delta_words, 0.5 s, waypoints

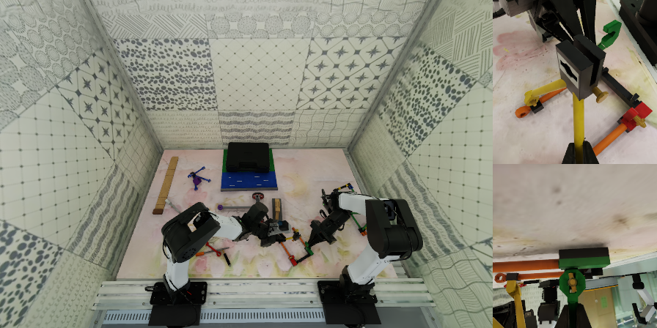R 252 823 258, -60 69 -41, 50 -8 -86, 6. L 146 827 282, 85 51 -14, -13 -6 -99, 7. Camera 877, -1 77 64, 100 1 0

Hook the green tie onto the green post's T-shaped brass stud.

R right 1 down 1 near 1 tipaway 0 close 6 L right 4 up 8 away 3 tipaway 1 tipright 2 close 7
